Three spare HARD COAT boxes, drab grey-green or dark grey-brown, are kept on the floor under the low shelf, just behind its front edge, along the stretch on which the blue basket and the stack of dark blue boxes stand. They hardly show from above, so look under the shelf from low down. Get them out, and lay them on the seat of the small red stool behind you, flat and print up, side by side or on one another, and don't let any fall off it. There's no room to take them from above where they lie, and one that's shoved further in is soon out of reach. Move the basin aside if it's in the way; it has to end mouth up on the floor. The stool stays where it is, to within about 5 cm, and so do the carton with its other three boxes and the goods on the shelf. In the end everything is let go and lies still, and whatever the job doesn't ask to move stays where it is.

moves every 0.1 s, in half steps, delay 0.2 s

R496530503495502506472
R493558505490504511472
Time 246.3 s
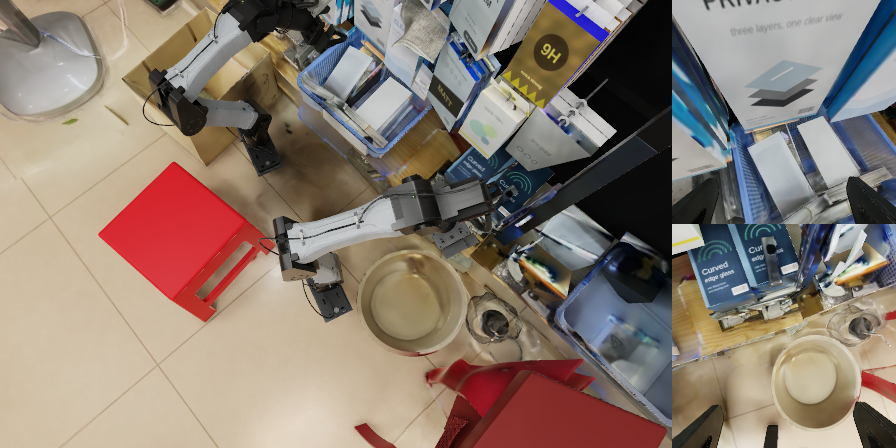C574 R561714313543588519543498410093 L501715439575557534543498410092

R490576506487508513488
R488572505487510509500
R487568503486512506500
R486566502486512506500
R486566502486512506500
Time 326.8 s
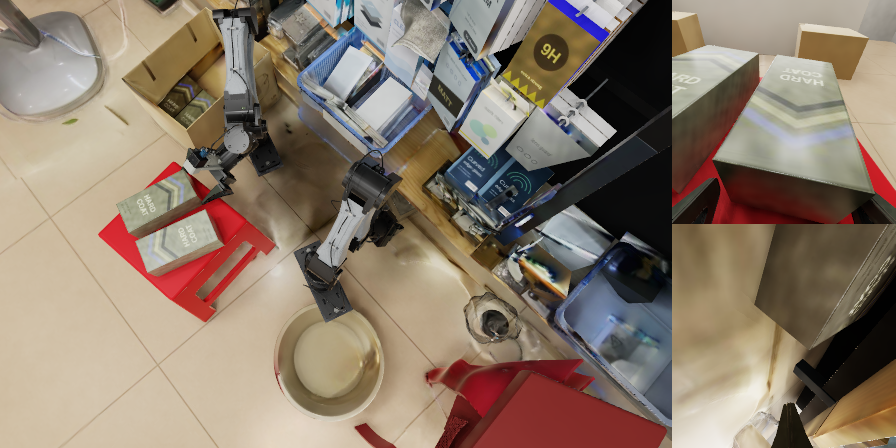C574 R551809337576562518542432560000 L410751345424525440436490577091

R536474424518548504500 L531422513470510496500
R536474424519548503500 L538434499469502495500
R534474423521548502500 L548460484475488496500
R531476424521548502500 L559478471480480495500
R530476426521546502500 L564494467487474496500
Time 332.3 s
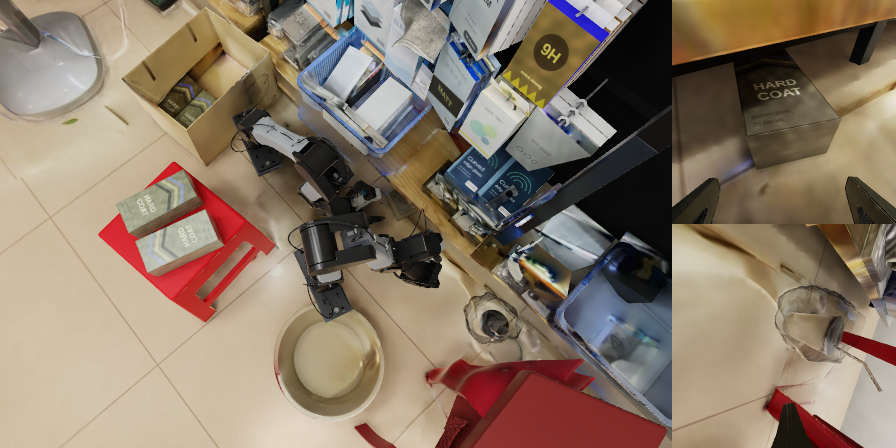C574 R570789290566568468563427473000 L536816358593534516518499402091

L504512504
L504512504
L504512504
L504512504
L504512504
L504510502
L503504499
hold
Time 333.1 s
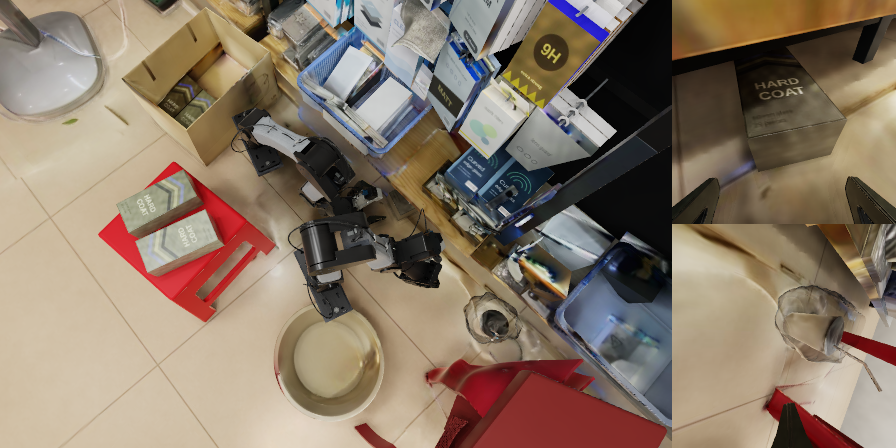C574 R570789290566568468563427473000 L537817359592534517518500402091

hold
hold
L511502492
L520504487
L527504487
L528504489
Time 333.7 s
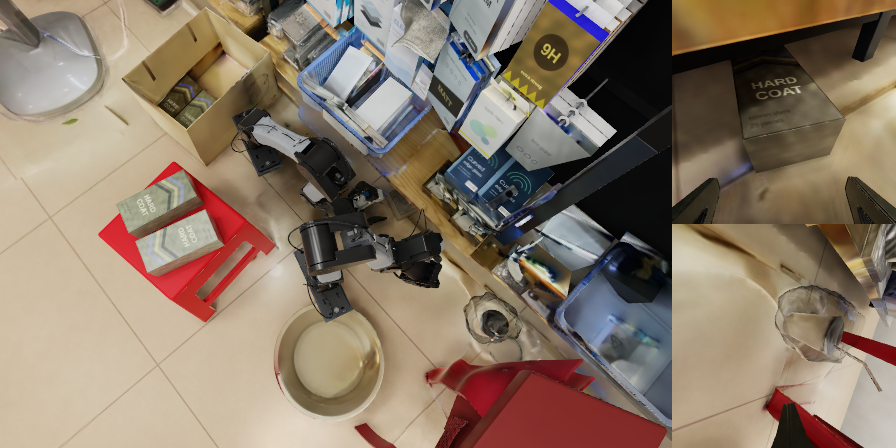C574 R570789290566568468563427473000 L538817358592534517517501402091

L530502493
L532502494
L533502496
L533502496
L532502498502500501500
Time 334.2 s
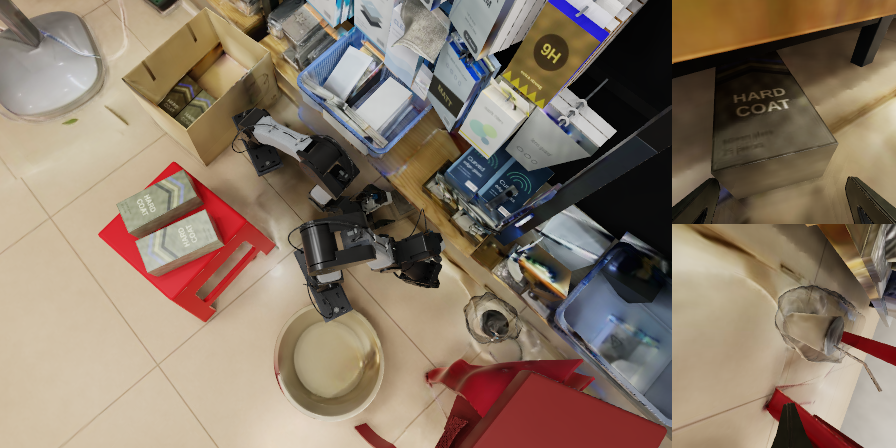C574 R570789290566568468563427473000 L544818356592534517518500402091

L534502495
L527498491499502497500
L522496496500492491500
L519496498502484487500
L519494503502480483500
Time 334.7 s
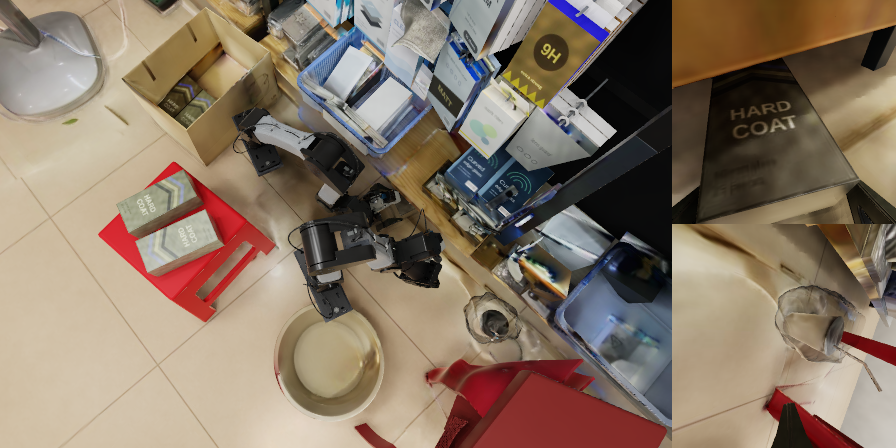C574 R570789290566568468563427473000 L550818358592534520521502402091

L512492499502484487500
L507490504502482487500
L507488508503478486500
L507490513504474484500
L502492510503478486500
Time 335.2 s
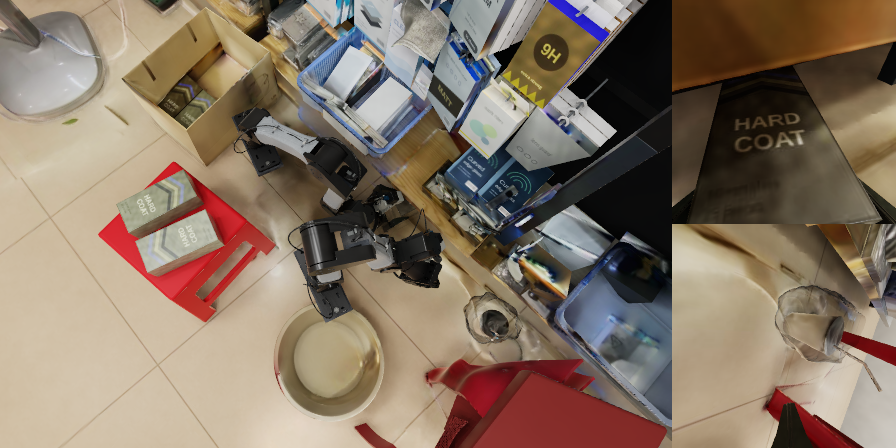C574 R570789290566568468563427473000 L554819360591527531531502405091

L498492508503484490500
L495494506501490494500
L494494504500492496460
L495494502500494496460
L496494500498496495460
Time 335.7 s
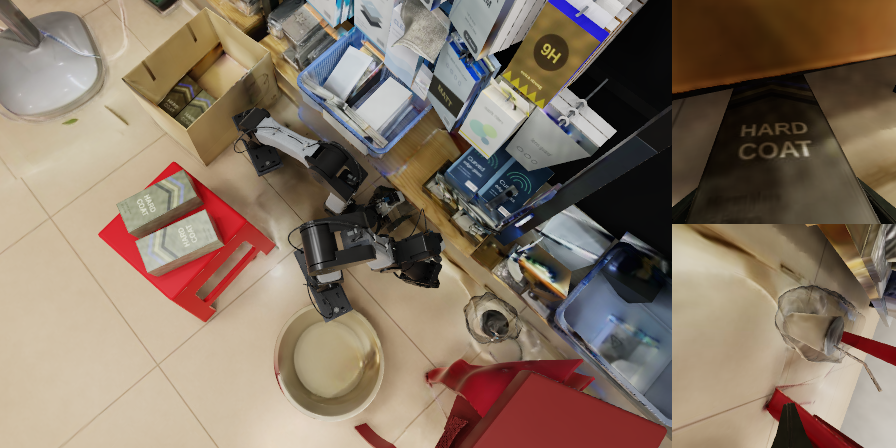C574 R570789290566568468563427473000 L555819361590522538539502408084

L496494500498496495460
L496494498500496496460
L496494498499496497460
L496494498
L496494498497496496490
